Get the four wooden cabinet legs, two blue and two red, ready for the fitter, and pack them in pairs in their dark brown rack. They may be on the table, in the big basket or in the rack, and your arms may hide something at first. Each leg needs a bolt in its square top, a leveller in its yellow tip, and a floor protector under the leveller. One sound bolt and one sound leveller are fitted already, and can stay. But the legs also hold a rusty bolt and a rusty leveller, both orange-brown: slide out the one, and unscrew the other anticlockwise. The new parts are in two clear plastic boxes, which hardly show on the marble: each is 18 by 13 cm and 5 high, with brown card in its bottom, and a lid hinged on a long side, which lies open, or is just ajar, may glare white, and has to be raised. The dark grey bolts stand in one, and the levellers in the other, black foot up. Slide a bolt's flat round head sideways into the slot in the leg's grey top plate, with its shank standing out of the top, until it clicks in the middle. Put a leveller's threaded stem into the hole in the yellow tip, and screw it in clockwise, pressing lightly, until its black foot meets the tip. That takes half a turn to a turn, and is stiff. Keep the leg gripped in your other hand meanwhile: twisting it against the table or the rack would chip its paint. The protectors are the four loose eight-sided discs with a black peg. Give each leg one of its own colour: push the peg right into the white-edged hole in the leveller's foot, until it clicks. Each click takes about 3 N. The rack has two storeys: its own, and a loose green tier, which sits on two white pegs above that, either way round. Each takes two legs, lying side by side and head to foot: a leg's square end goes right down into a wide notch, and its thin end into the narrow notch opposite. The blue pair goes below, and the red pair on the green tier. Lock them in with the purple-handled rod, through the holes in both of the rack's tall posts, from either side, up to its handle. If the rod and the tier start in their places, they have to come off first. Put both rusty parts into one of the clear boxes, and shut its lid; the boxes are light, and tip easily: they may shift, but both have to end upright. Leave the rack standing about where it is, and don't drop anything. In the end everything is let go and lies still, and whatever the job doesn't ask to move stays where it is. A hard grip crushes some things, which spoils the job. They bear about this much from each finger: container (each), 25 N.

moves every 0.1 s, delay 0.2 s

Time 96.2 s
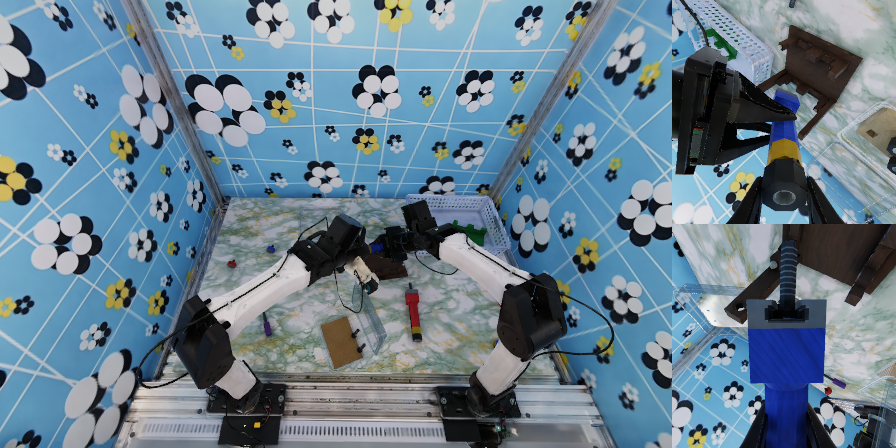C550 R529684375434569529520553418026 L520670365547567557429567479028

L503503499
L502502499
L502502499
L501501499
L502501498498501498516
L503501497498501498516
L503501497498501498514
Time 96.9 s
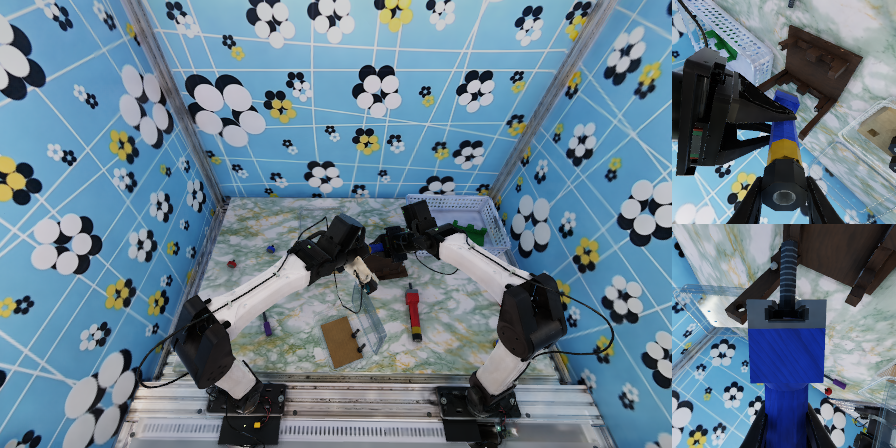C550 R529684376434569529520553418026 L520670366547567557428567480028

R506501504 L500500497
R510502506501503498490 L498499497
R509502506501503498490 L498499497
R507502504501502498490 L499499496
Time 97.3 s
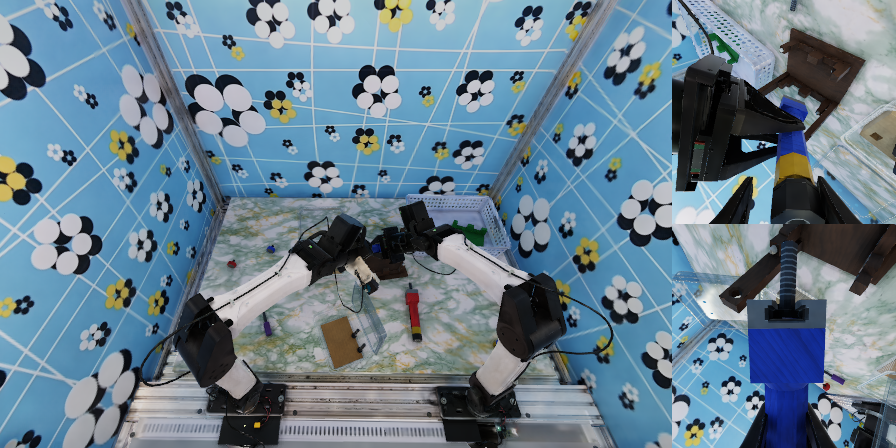C550 R526683374432568527521554419026 L521670366548567556429567481043

R507502504501502498490 L498499497
R506502503500502498490 L497499498488484487500
R504502502 L497499498477470474500
R502501501 L496499499468458464500
L497498499463452459500
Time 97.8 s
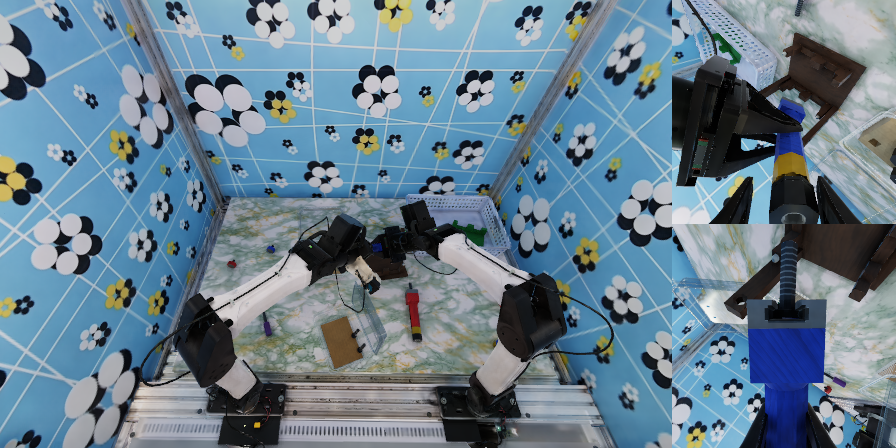C550 R528683375433568529520554418026 L521671365549567555438572468043

L497496499461448456500
L497495500460446455500
L497495500460446454500
L497495500460445454500
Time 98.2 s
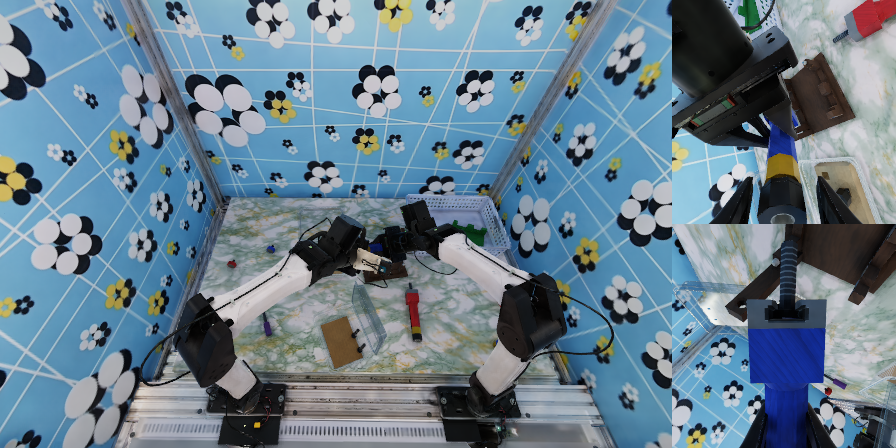C550 R528684375434569529520554418026 L521671365550568554492566425043

L497495500460445454500
L497495500459445454500
L497495500459445454500
L497495500460445454500
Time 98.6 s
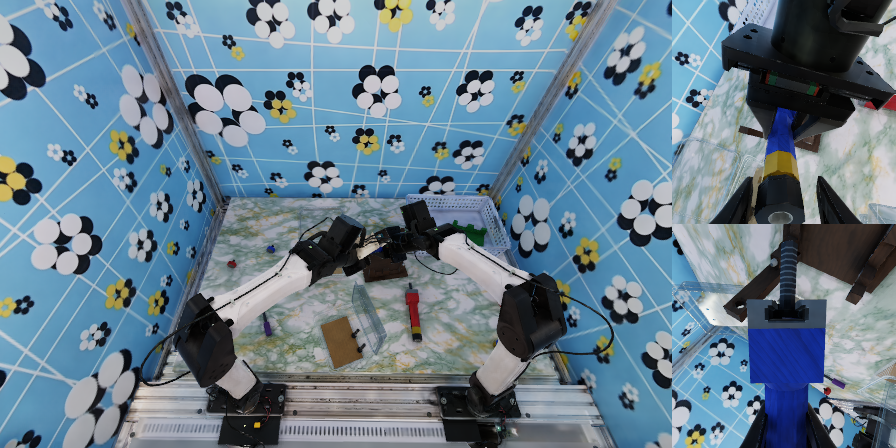C550 R528683375434569529521554418026 L521671365550568554555523420043

L497494500460445455500
L497495501460445455500
L496494501460445455500
L496494501460445455500
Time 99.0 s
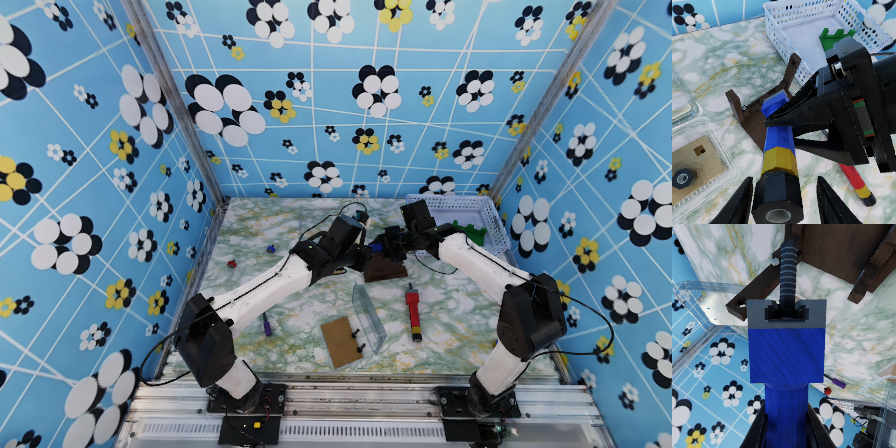C550 R528683375434569529521554418026 L521671365551568553586466461043

L496494501471460467500
L497494501483475480500
L497494501493486491500
L496494502498492496500
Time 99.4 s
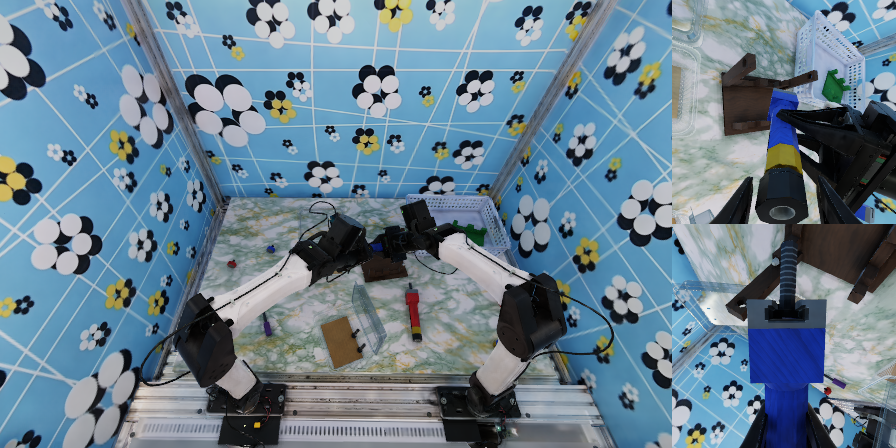C550 R528683375434569529521554418026 L522671365552567553573433513043

L496494502500495499500
L495494503501497500500
L496494502502498501460
L496494502502499501460
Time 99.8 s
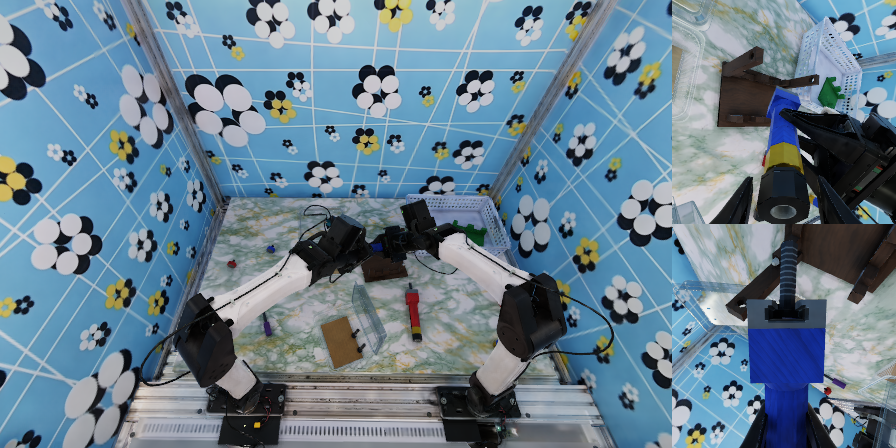C550 R528683375434569529521554418026 L522671365552567553569431520043

L497494502502499501473
L497495502502499501473
L498496502502499501473
R501502500 L498496502
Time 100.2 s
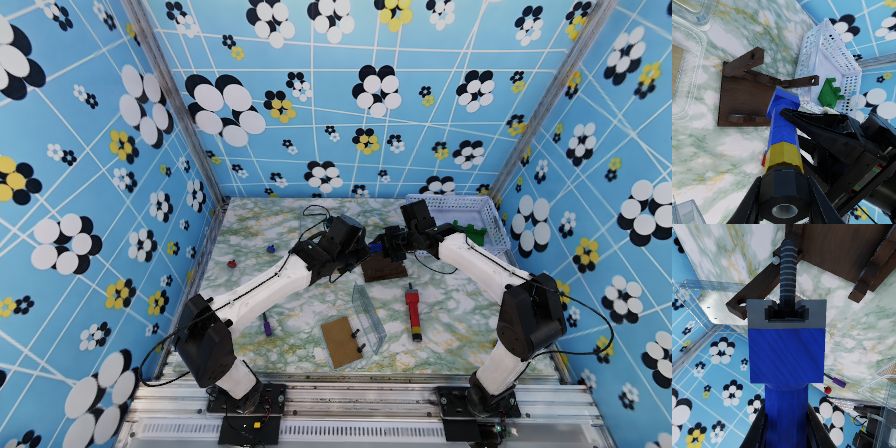C550 R528683375433569529521554418026 L521671365551567553569431521028

R502502500 L498496502
R502503500 L499497503
R502503500 L499498503
R502503499 L500499503
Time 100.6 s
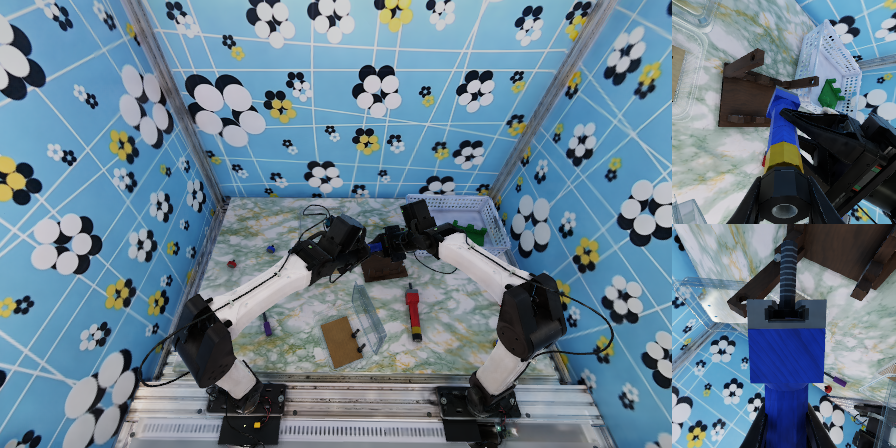C550 R527683375433568529521555419026 L521670365551567554570431521028

R502503499 L500500504
R502503499 L500500504512513512490
R502503499 L500500504522527524490
R502503498 L500500504531538533490
R501503498 L501499504535543537490
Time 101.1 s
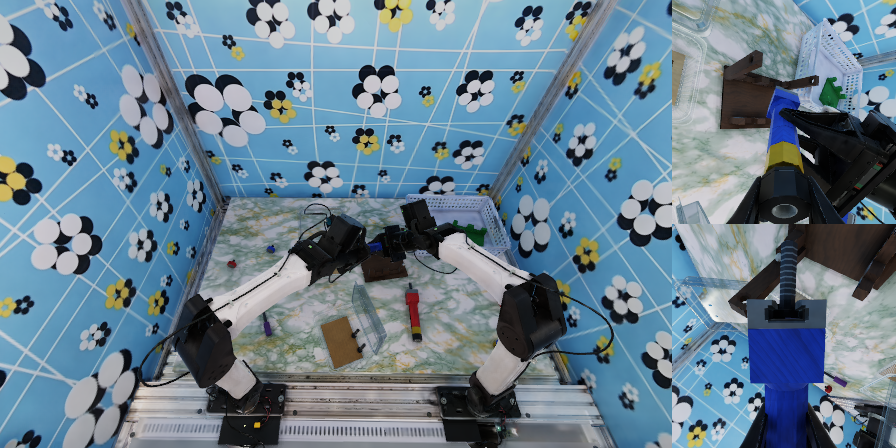C550 R528683376433568529520555419026 L521670365550568554576436509028

R501503498 L502499504537546539490
R502503498 L503498504539548540490
R502503499 L503497504529536529490
R502503499 L505497503519524518490
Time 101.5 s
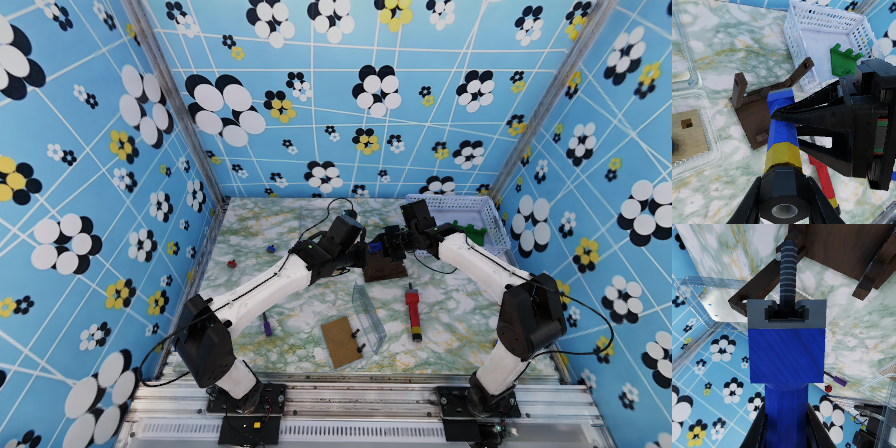C550 R527682375432568529521555419026 L520671365548569554587472459028

R502504499 L506497502511514508490
R502504499 L506497502507508503490
R502504499 L506497502504505500490
R502504499 L506497502503504498490
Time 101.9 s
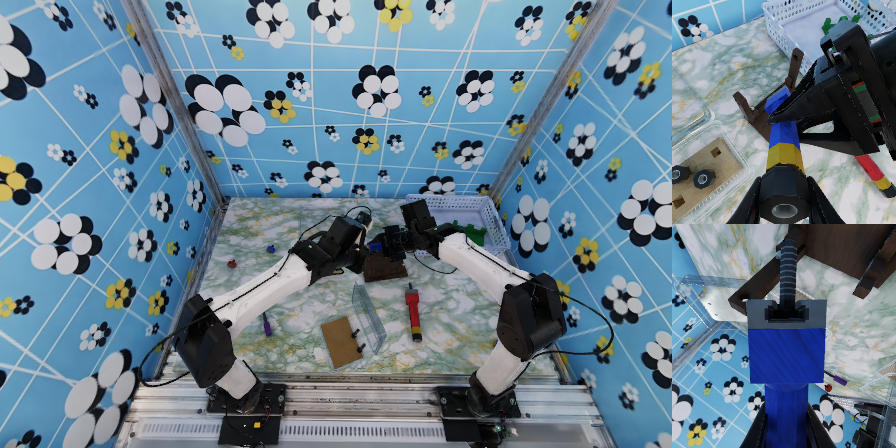C550 R527682375432568528521555419026 L520671365547569554580493440028

R502504499 L506497502502503498490
R502503499 L506497502502502497490
R502503499 L506497502501501496490
R502503499 L506497502505507501490
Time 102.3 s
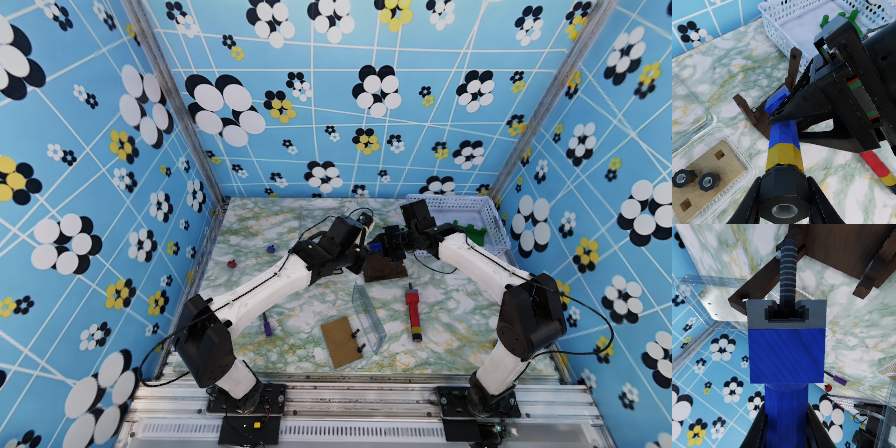C550 R527682375432568528521555419026 L520671365547569554579495438028

R502503499 L506496502509512506490
R501502499 L505495502513516511490
R501502500 L505495502515519513490
L505495502516520514490
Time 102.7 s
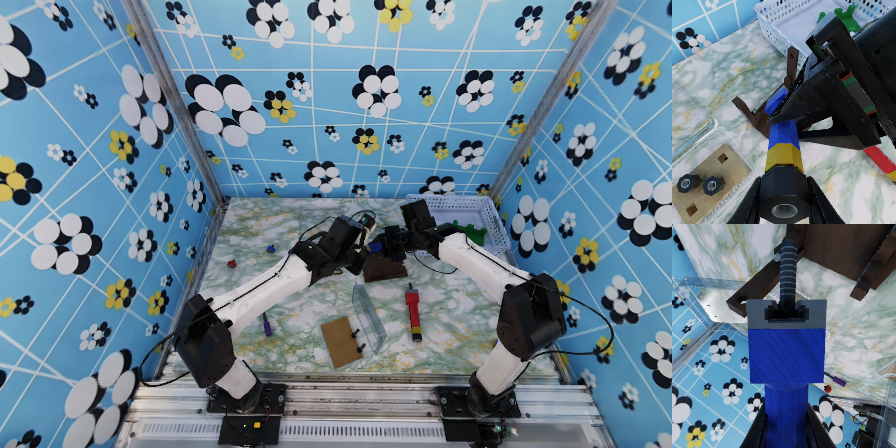C550 R528683375433568528521554419026 L520672365547569554573503432028

L505495502516521515490
L505495502517522515490
L505495501517522515490
L500500500500500500490
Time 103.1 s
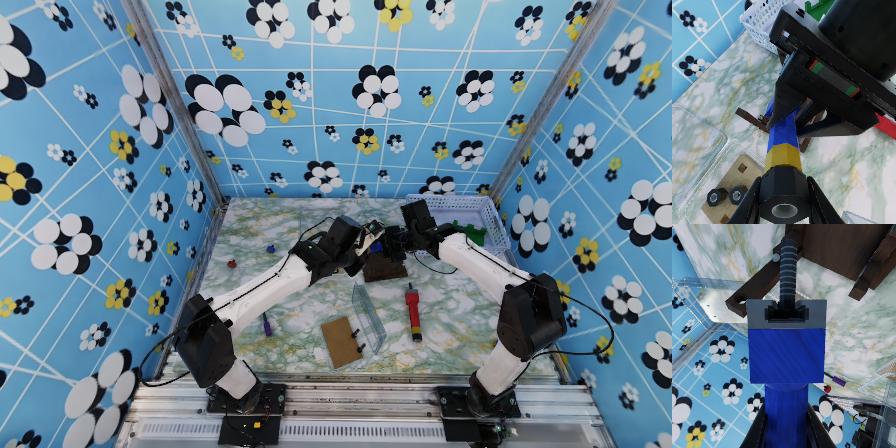C550 R527682376433568529520555419026 L519671366547569555557524422028

R501503498 L500500500500500500490
R501504496
R501503497
R501503497
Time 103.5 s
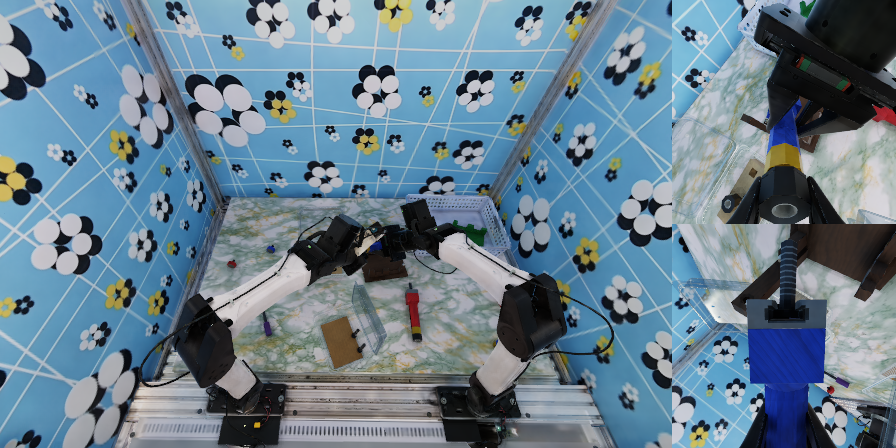C550 R527682376433568530519555419026 L519671366547568556555526421028

R501502498
R500502498 L501500500
R500502498
R501502498 L501501501
R500502499 L501501502
R500502499 L501501502
L501501502
L501500502
L501500502
L501500502
L502500502
L501500502
L501499501
L501499501
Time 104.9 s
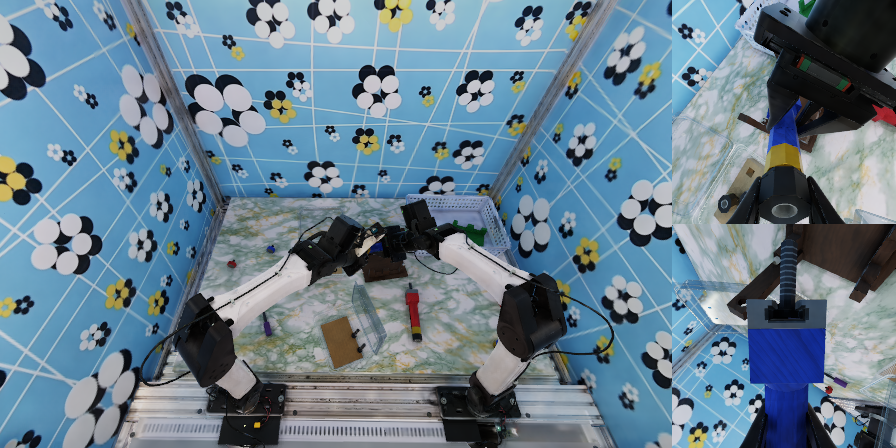C550 R528683375433568529520554418026 L520672366547569555555525421028

L501499501
L501499502
L501499502
L501499501
L501498501
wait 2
L500497500
L500497499
L500495497
L499493496
L498492496
L498491495
L498491495501500500516
L498492496501500500516
L498491496500500500514
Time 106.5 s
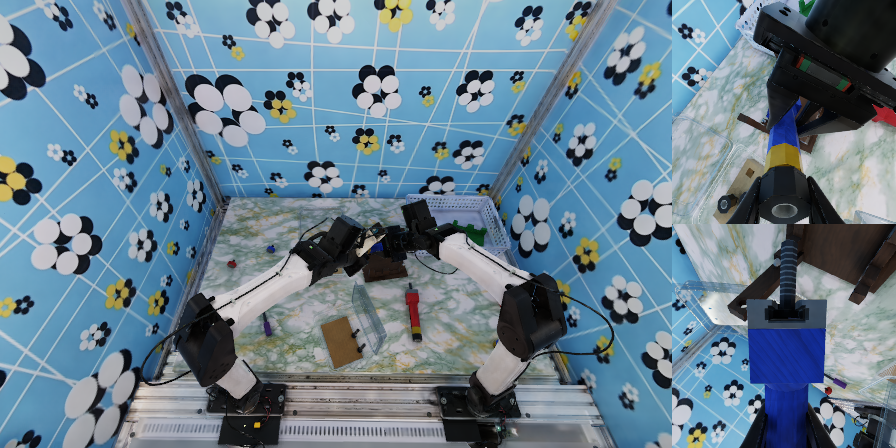C550 R528683376433569529521554419026 L520672366547569555556526421029

R497491502501501503490 L495498494
R496485503503501505490 L493501493497499501500
R495483504503502505490 L492507492495499502500
R495483505504502506490 L493513492494499503500
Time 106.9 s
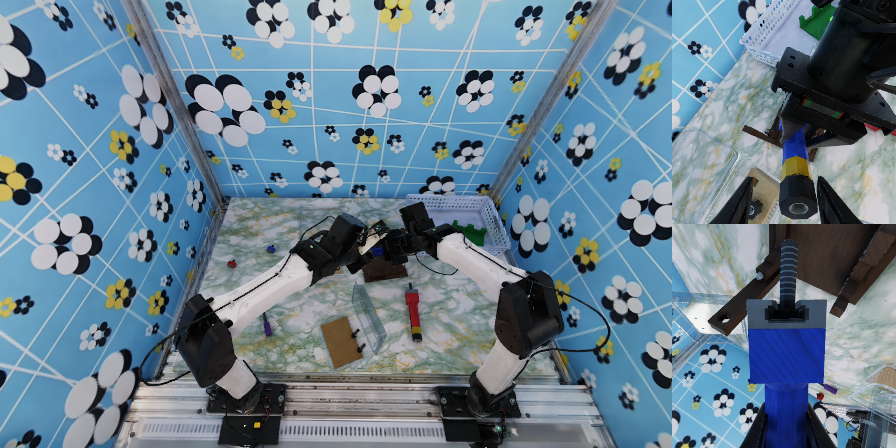C550 R530688374437573526524550417026 L522667366550564558555528422043

R495483505504501505490 L494518493493499504500
R496484504504501505490 L495517494483485490500
R497486502503500504490 L497514496473471476500
R498488501502500503490 L498512497466459465500
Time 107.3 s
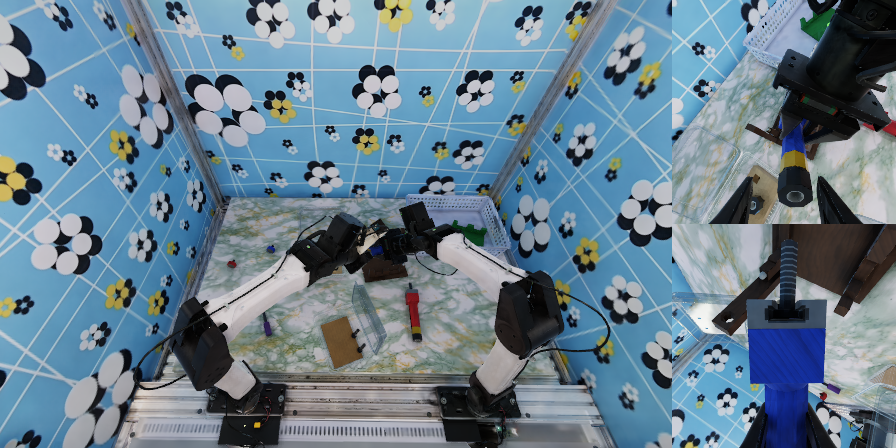C550 R529687375436571528522552417026 L521667365549566557558525422043

R498493500 L499510498462453459500
R499498500 L499509499460449456500
L499509499459448454500
L500509499458447454500
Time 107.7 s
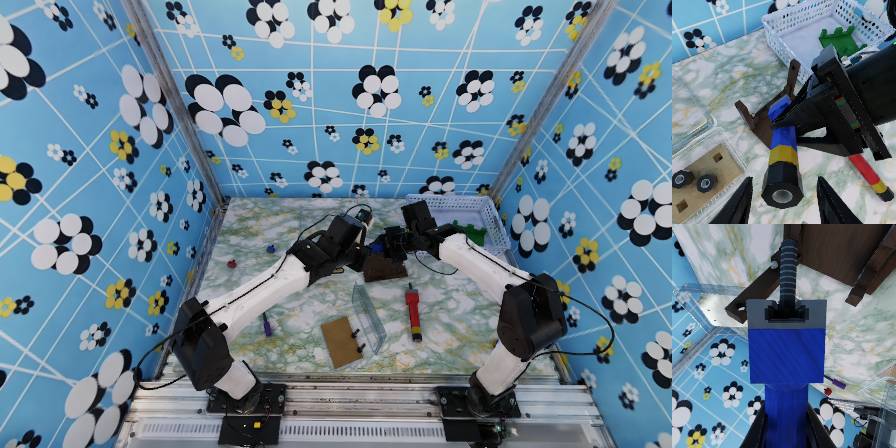C550 R528684375434569529520554418026 L520667365549566557585478453043

L500509499458447453500
L500508499469461466500
L500508499480476480500
L500508500489488490500
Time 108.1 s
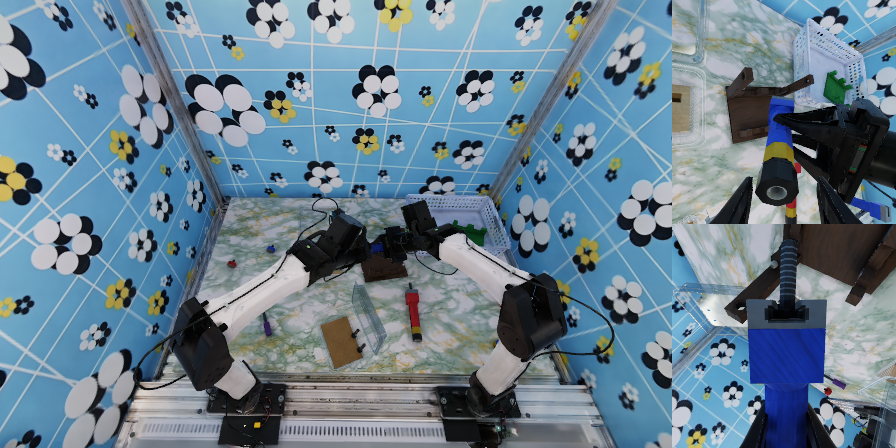C550 R528684375434569529520554418026 L520668365549566557575435511043

L500508500494494496500
L500508500496497499500
L500508500
L500508500498500501460
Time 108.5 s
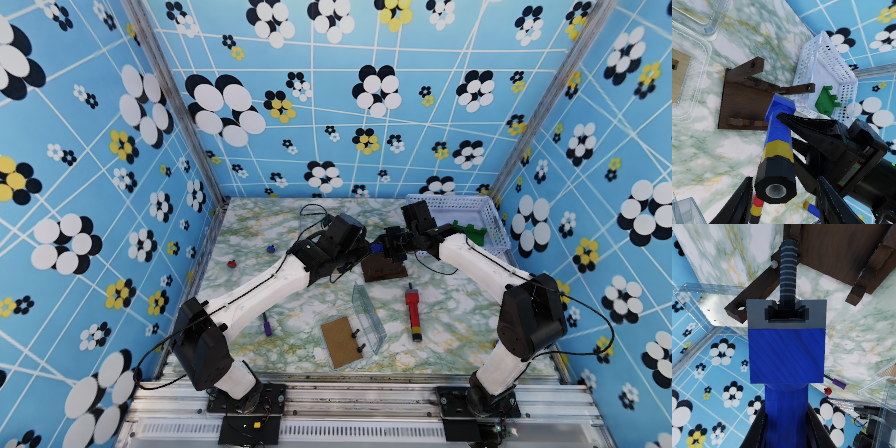C550 R528684375434569529520554418026 L520668365549566557567430524043

L500508500499501501460
L502505501500501501473
L502505500500501501473
L501505500500501501473
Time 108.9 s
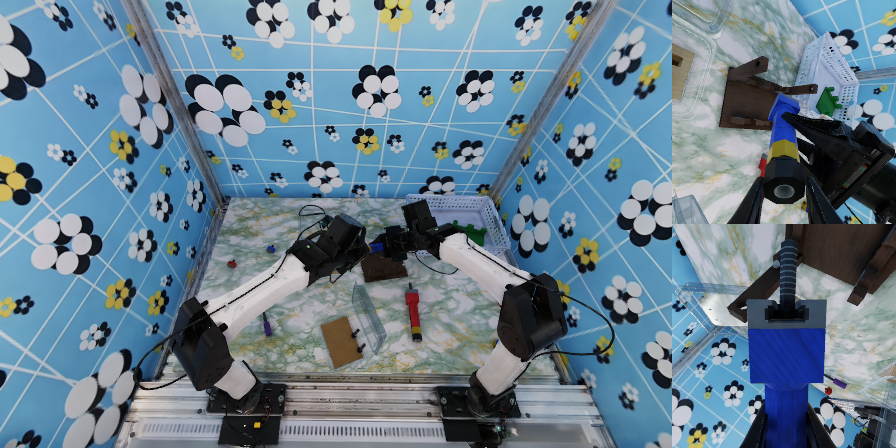C550 R529683376434569529520554418026 L519668365548567557567430525028

L502505500
L501505500
L501504500
L501505501
L501505501
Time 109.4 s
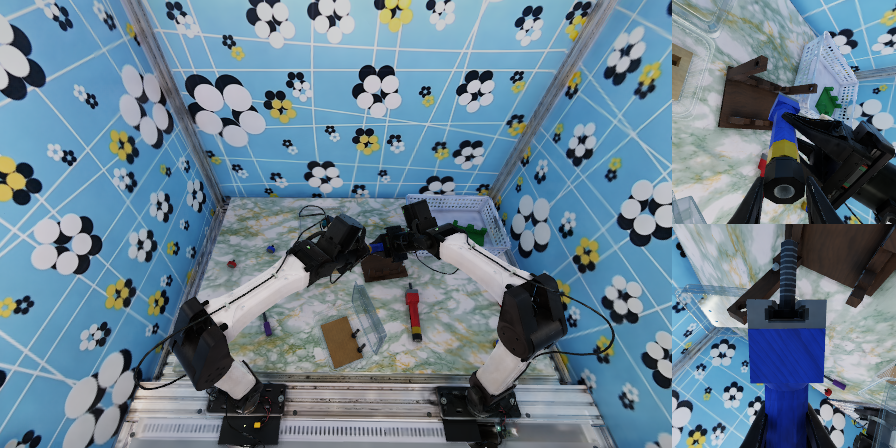C550 R529683376434569529520554418026 L520668365549567557567430525027

R498500499 L501505502
R497500499 L500505501507511511490
R497499499 L500504501516522521490
R497499499 L500504500523532529490
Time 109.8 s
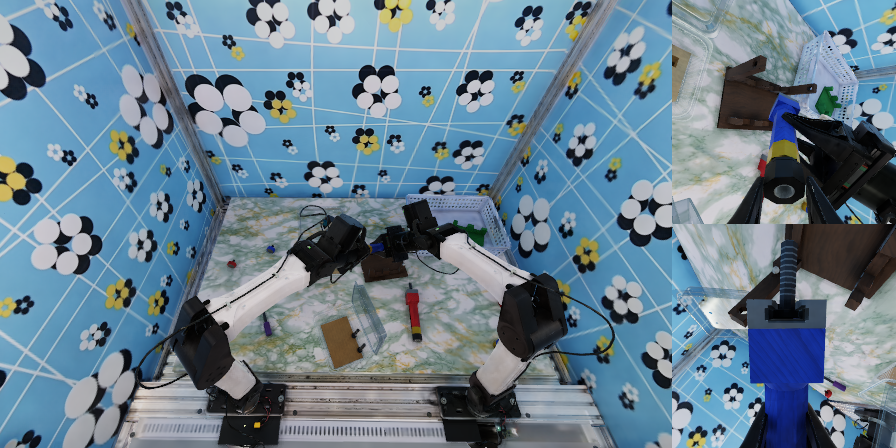C550 R530684376435570530520554418026 L520669365549566557568431523027

R497498499 L499504500526537534490
R497498499 L499503500528539536490
R497498499 L499503500529540536490
R497498499 L498503499521529527490
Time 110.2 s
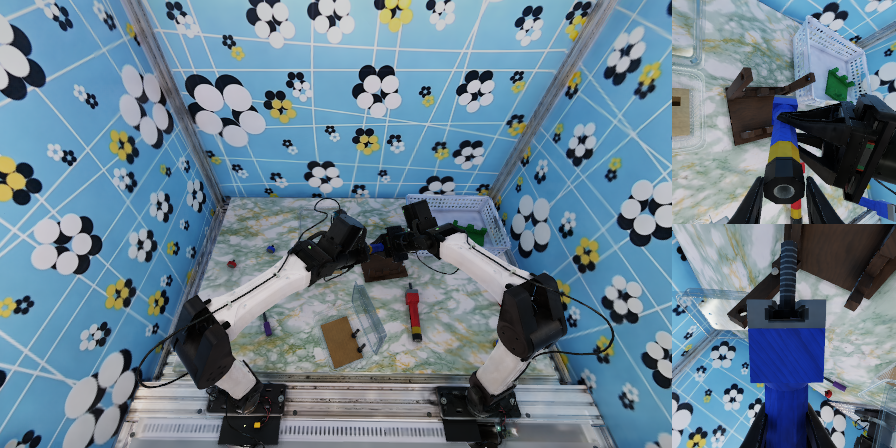C550 R530684376435570530520554418026 L520669365549567556586451483028

R497498499 L498503499513518518490
R497498499 L498503499506509510490
R497498499 L498503500503504506490
R497498499 L498503500502502504490
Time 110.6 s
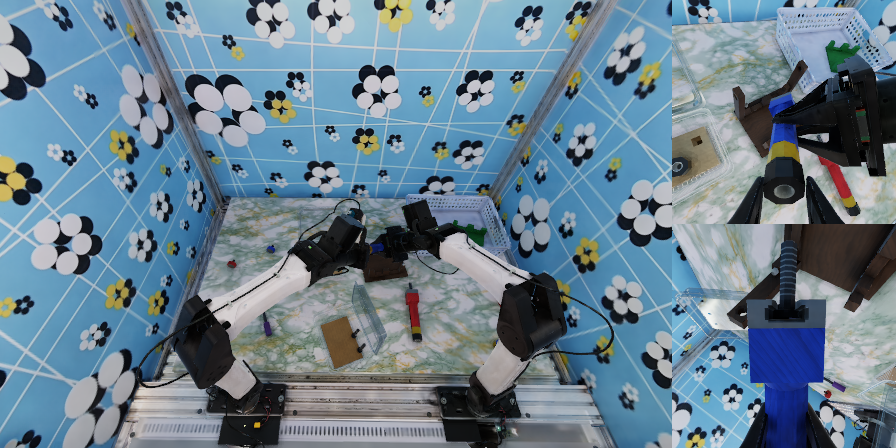C550 R530684376435570530520554418026 L521669365549567556586473457027

R497498499 L498503500501502503490
R498498499 L497503500501501503490
R498498499 L497503500501501503490
R498498499 L498503499500501503490
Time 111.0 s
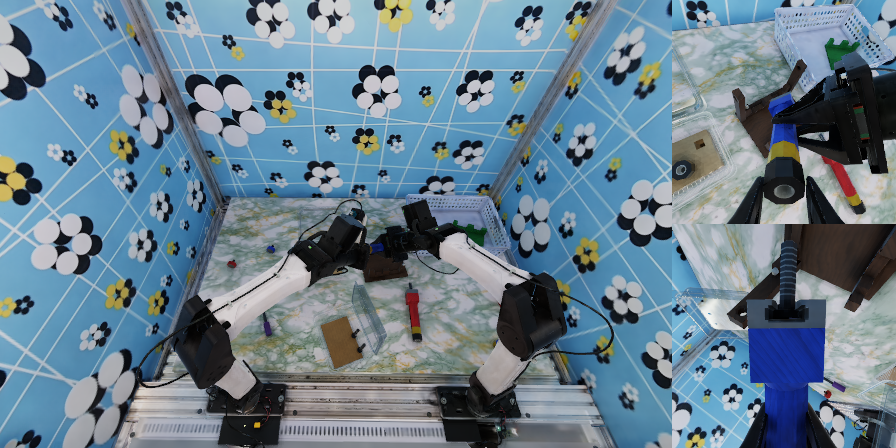C550 R529684376435570530520554418026 L521669365549567556586475455027

R498498499 L498503500505506508490
R498498499 L498503500509512512490
R498498499 L498503500512517517490
R498499498 L500500500500500500490
R499499496 L500500500500500500490
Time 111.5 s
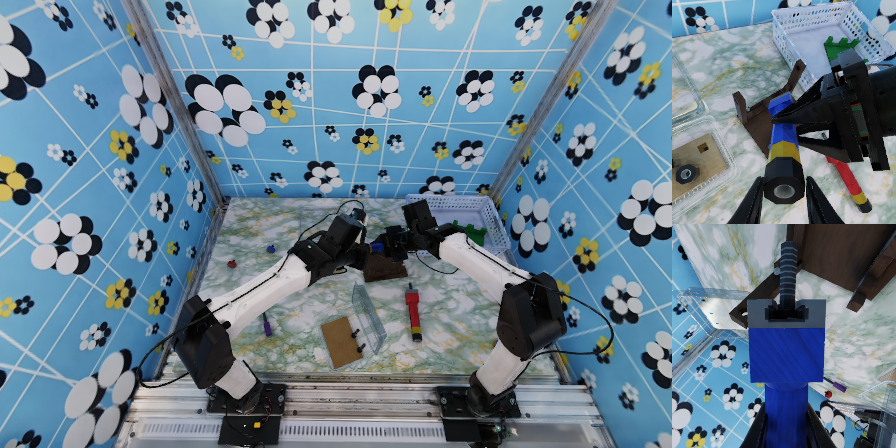C550 R529684377434569531520555419026 L520669366549567556584481450028

R499500496
R499500496
R499500496
R499500496
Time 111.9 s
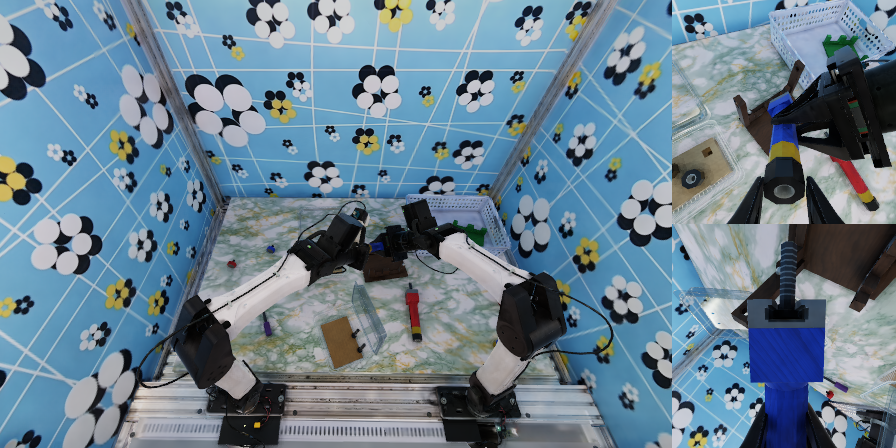C550 R529684377434569530519554418026 L520669366549567556584481449028

R499500496
R499500496 L500500499
R499500496
R499499497 L500499499499499500517
R499500497 L500500499499499500517
R499500497 L500499499500499500515
R510505503501502497490 L499496499
R517509509501505495490 L499492499
R518509509501506495490 L499492499
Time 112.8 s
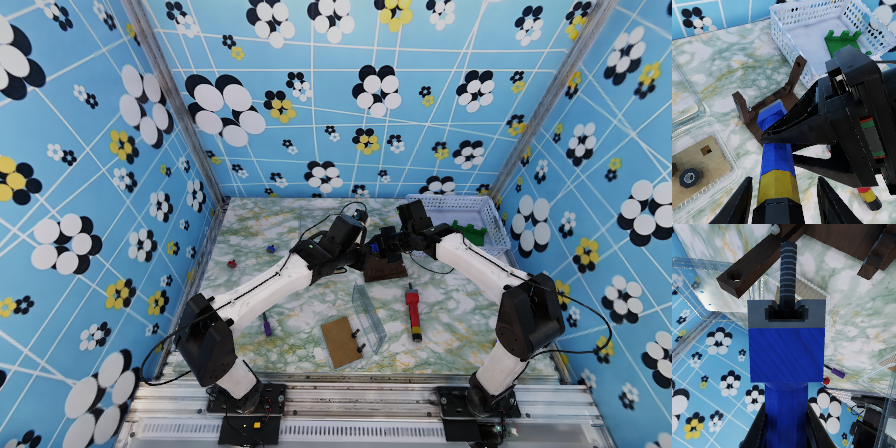C550 R524681373429566525522554419026 L521671366548568555584482449043

R515509507501505495490 L496488495
R510508503501503496490 L493485492
R505506500501501497490 L485476485
R502503499 L479469479
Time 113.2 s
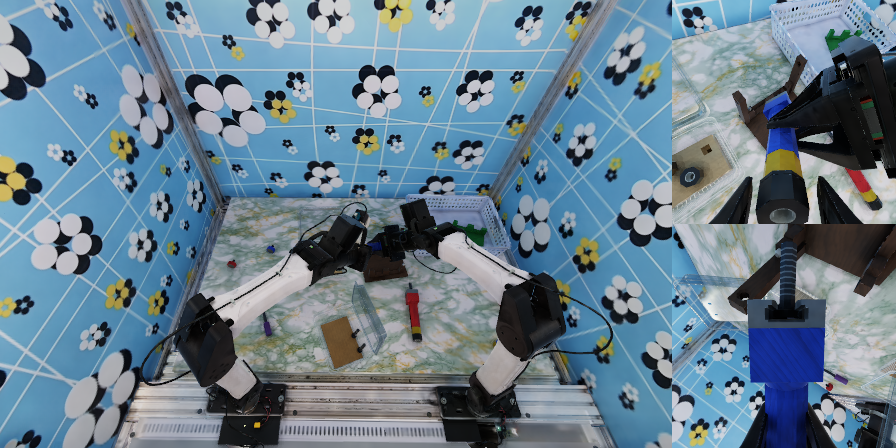C550 R527683376433568529520554418026 L520670365548568555584482449043

L467474481500496498500
R500498499 L459484486500494499500
R499498499 L455503498499492501500
R499498499 L454517509498491502500
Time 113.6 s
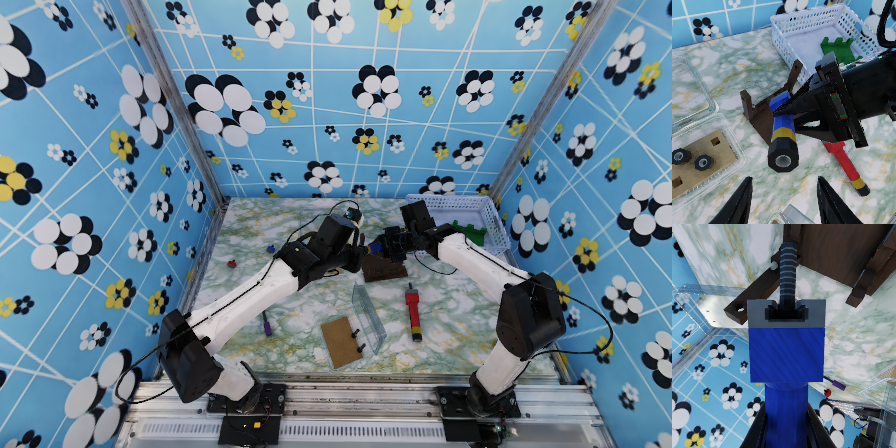C550 R528684376434570529521554418026 L513661359549565558584481450043

R499498500 L458523514498491502500
L463522516500495503500
L467516517503498502500
L469511519505500501500
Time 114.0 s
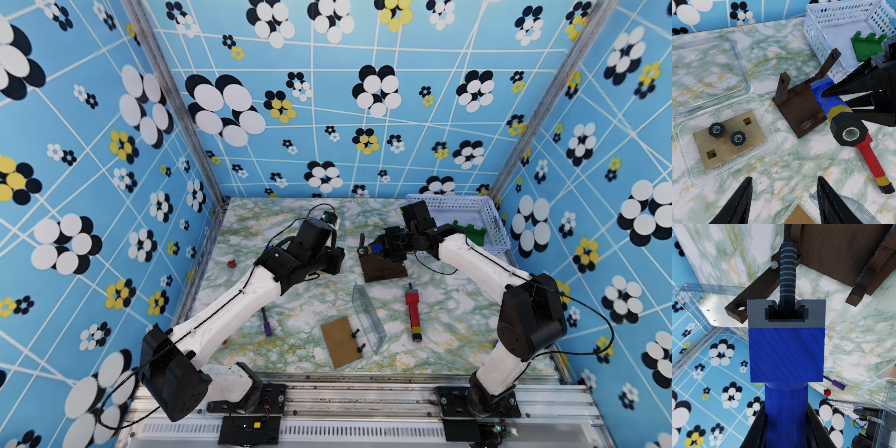C550 R528684375434569529521554418026 L498670362538571560591483462043

L480503514505502500500
L482503515505502500500
L481506517506503501500
L473514520505502502500
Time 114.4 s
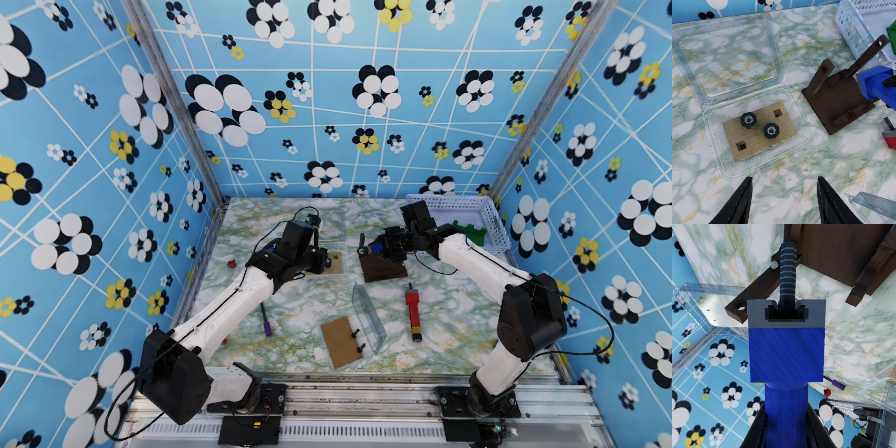C550 R528684375434569529521554418026 L488676366534572561593487465043

L480510515504502501500
L482510517504503501500
L481513519504503501500
L473521522503502502500
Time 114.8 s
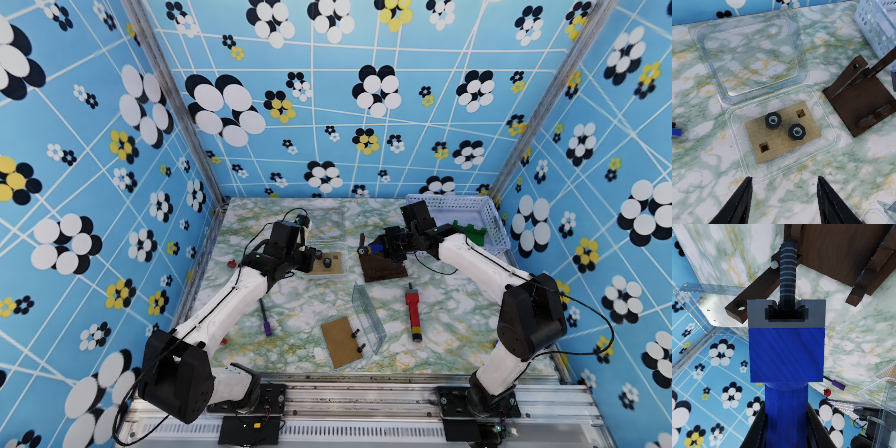C550 R528684375434569529521554418026 L480681370531571563594490466043

L480517517502502502500
L482515517503503501500
L481514520504504501500
L473519523504503501500
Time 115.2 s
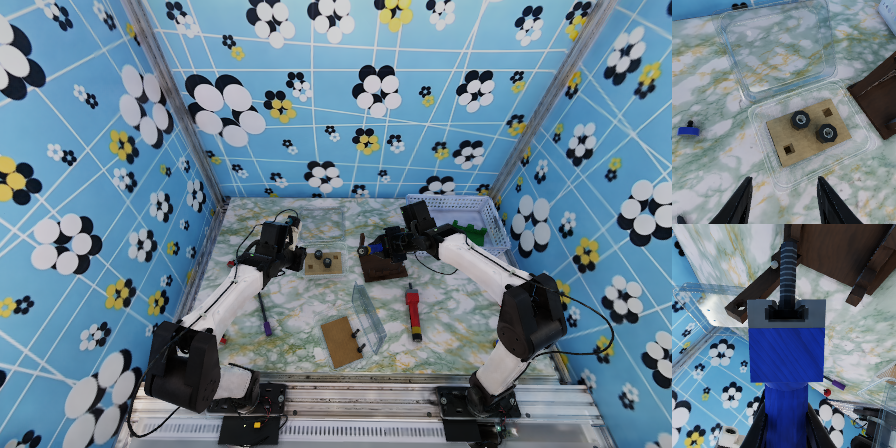C550 R528684375434569529521554418026 L471687375527573563594492468043

L480516518503502501500
L482515517503504501500
L480514519504505501500
L473519523504504502500
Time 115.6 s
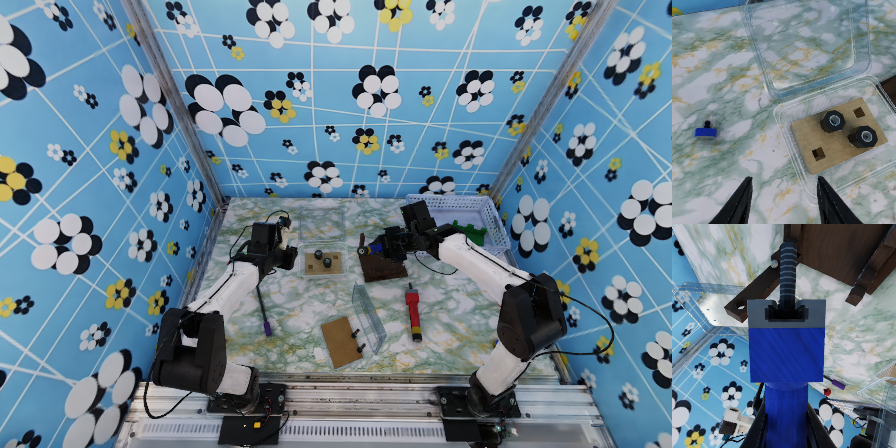C550 R528684375434569529521554418026 L463694380525573563595495469043

L479516518504503502500
L482516517504504501500
L480515519504504501500
L473519523504503501500
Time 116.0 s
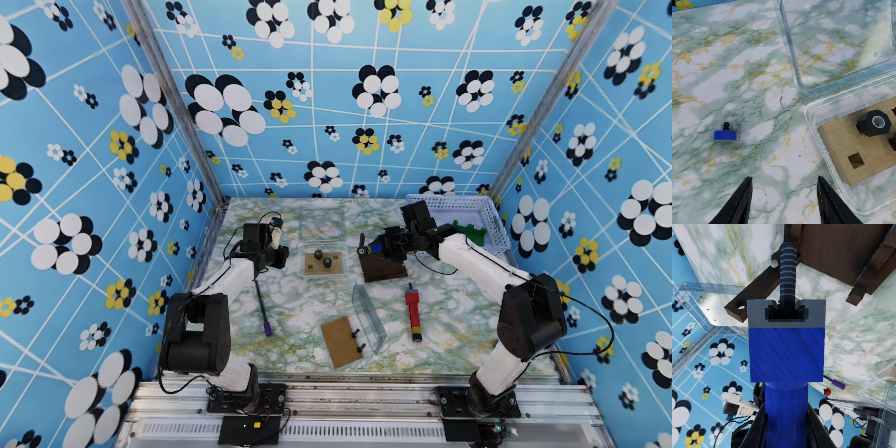C550 R528684375434569529521554418026 L455700384523574564595497469043

L478515519504502500500
L484508519505502500500
L487502519506501499500
L486504519506500499500
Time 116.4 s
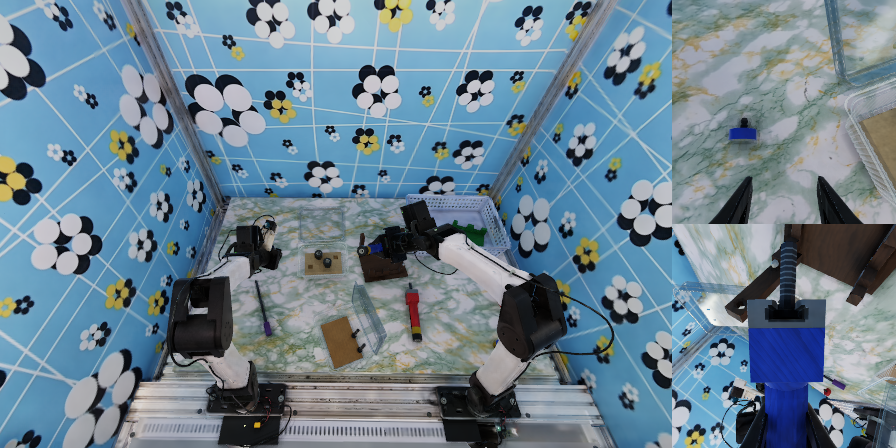C550 R528684375434569529521554418026 L447708388521575563596498470043

L485504518505500499500
L488501518505500499500
L490498517505501499500
L493495515505501499500
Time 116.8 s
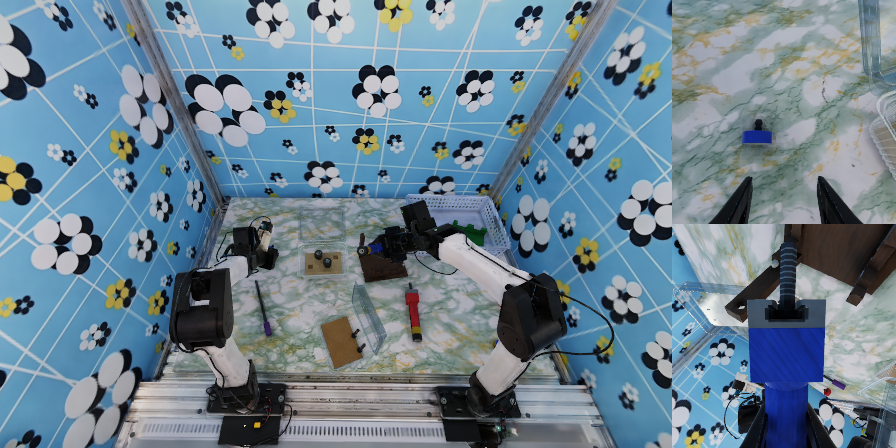C550 R528684375434569529521554418026 L443712390519575564596499473043

L494495514505501499500
L493496513504501499500
L492498514504501499500
L491499514504501499500
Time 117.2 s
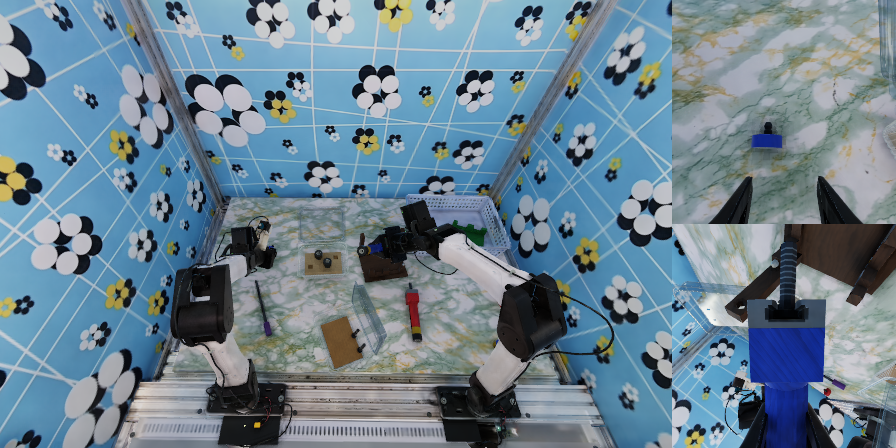C550 R528684375434569529521554418026 L441713392518574565597499474043

L494497512504501499500
L496495511504501499500
L498493511504502499500
L498493510504502499500
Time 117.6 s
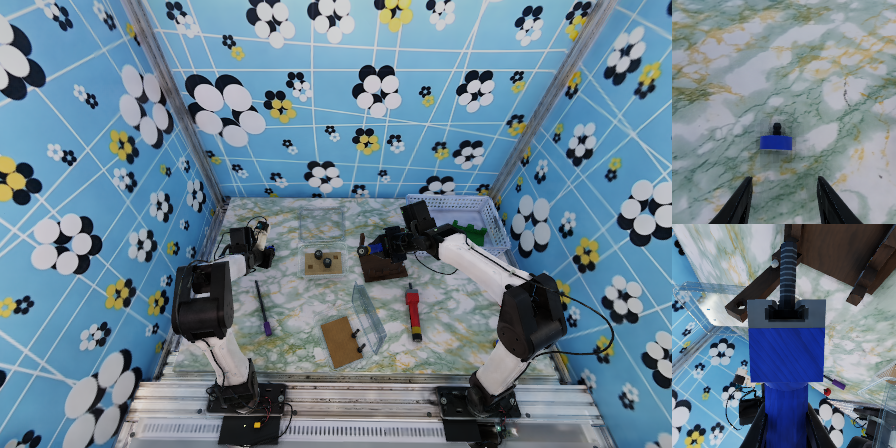C550 R528684375434569529521554418026 L439715393518574565597499475043

L498494510504502499500
L498495509503502499500
L499495508503501499500
L500496505
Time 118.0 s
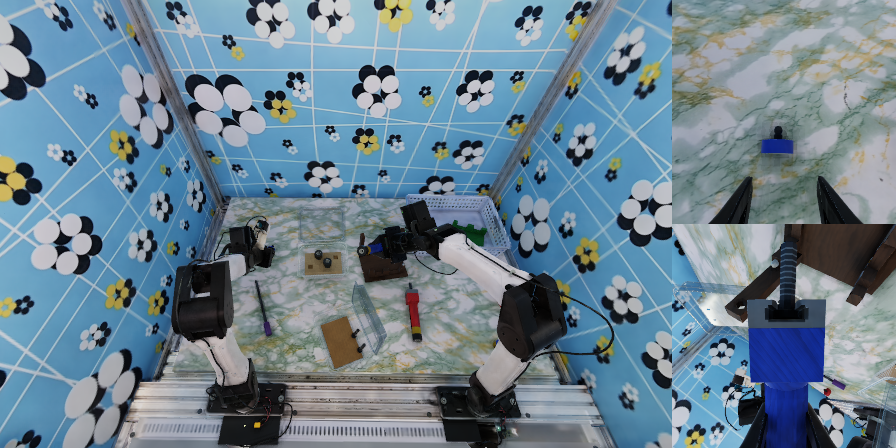C550 R528684375434569529521554418026 L439714394518573566597499474043

L501498502
hold
hold
hold
